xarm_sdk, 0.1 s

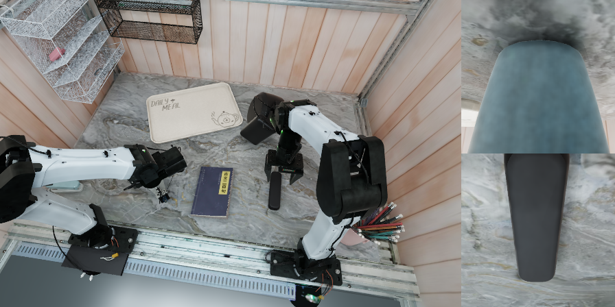R 232 -212 93, -30 0 -95, -3 -100 1, 65. L 227 234 71, 51 48 -72, -68 73 0, 77. Camera -109 -102 760, 53 7 -85, 14 -99 0
right.set_servo_cartesian([232.4, -212.3, 92.6, 179.4, 17.7, -1.8])
right.set_gripper_position(579)
left.set_servo_cartesian([226.6, 234.5, 71.2, 179.9, 44.3, -137.0])
left.set_gripper_position(682)

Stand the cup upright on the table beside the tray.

right.set_servo_cartesian([232.2, -212.4, 92.4, 179.4, 17.8, -1.8])
right.set_gripper_position(576)
left.set_servo_cartesian([228.0, 238.0, 70.3, 179.5, 45.7, -136.7])
left.set_gripper_position(846)
